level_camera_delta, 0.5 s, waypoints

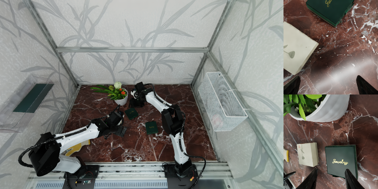R -70 800 533, -54 83 10, 80 48 35, 48. L -156 826 367, 20 89 41, 91 -2 -40, 95. Camera 905, 0 77 63, 100 0 0

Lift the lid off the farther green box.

R544533519473498524468 L547490582507536496501
